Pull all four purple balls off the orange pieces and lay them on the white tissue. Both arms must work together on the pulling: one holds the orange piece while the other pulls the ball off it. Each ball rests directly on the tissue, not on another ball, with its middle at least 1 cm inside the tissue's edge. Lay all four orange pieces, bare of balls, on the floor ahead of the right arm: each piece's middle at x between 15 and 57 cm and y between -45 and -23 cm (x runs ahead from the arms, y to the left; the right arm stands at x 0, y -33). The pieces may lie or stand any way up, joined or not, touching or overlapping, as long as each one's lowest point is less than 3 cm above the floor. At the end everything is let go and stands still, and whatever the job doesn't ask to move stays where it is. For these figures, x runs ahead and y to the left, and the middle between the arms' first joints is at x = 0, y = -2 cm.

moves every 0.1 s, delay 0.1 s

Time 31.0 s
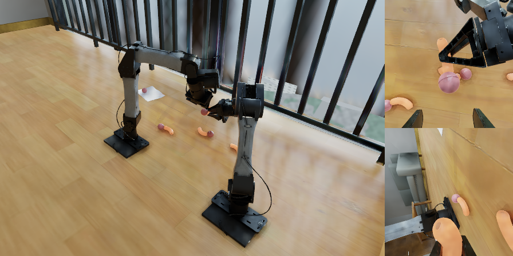C536 R519668519412531535528595486020 L513650503522587544581508442055

L506520511
L506525513500500502500
L502525514500501505500
L501519510500501504500
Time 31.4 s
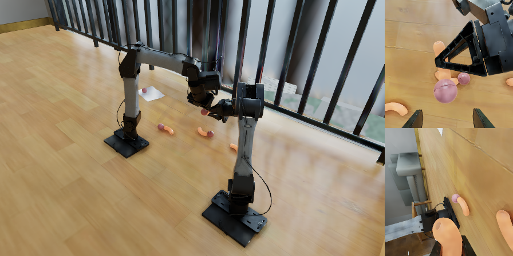C536 R519668519412531535528595486020 L515654506523587544582507444055

L501517507500502503500
L501516507499502503500
L500517508499502503500
L500516507499502503500
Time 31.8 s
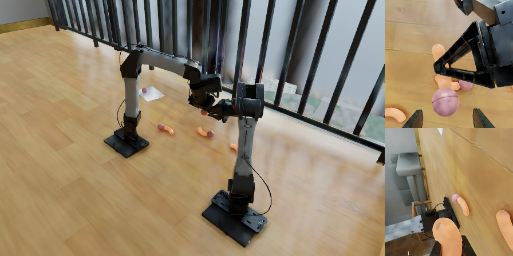C536 R519668519412531535528595486020 L516657508523586545582508444055

L500516506499502503500
L500515505499502503500
L500516505499501503500
L499514505499501503500
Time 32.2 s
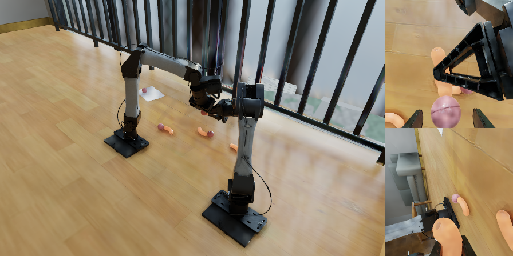C536 R519668519412531535528595486020 L517660509523586545582508443055

L499511504498501503500
L498509503498501503500
L499508502498502502500
L499508501
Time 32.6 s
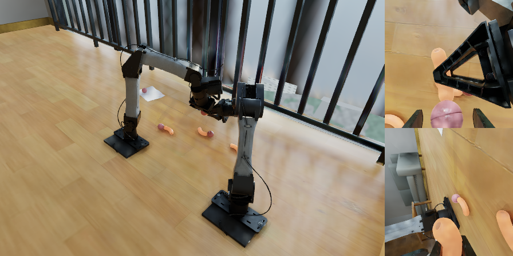C536 R519668519412531535528595486020 L517661510522586545582509443055

L499508501
L498506501
L499503500
L500502500
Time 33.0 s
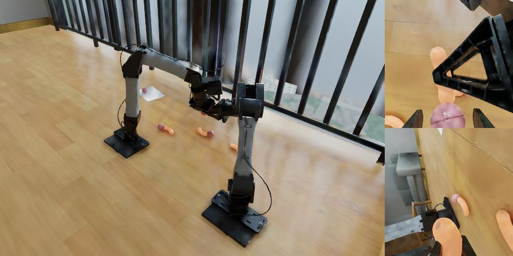C536 R519668519412531535528595486020 L517663510521587544581509442055

hold
hold
hold
L500500500501499500460
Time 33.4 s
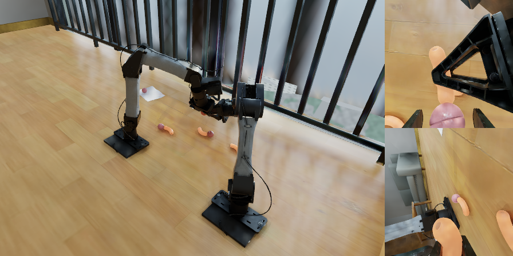C536 R519668519412531535528595486020 L517663510521588543581509442055

L500500500501499500460
L500500500500499500467
L500500500500499500469
L500500500500499500469
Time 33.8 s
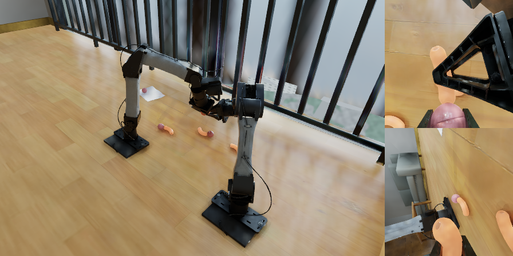C536 R519668519412532535528595486020 L517663510521588543581509442032

L500500500500500500469
L498493493
L495486487
L493474481
L492463474
R507502503500503498490 L495462474500501496490
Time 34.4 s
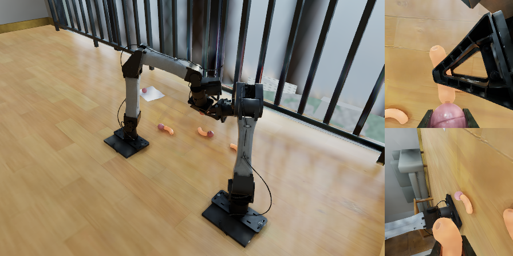C536 R517667519411530533527595486020 L513659506516588544581513443032

R512503498499503495490 L490465492500500494490
R513503491498501494490 L482468512500499493490
R509499492500500495490 L482471514500499493490
R515494488503499491490 L479482523500500495490
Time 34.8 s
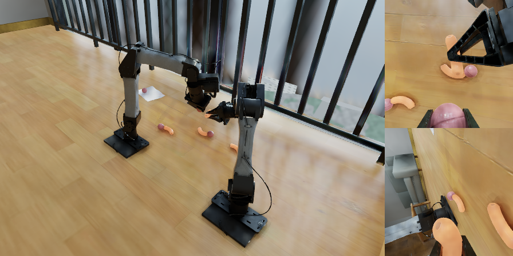C536 R522671517413537534531593479020 L510652505520588543582509443032

R521493480502498487490 L476496529
R529491477503497484490 L475502535499502500490
R533489479507497481490 L475501534499503500490
R533490481508496480490 L476500532499504499490
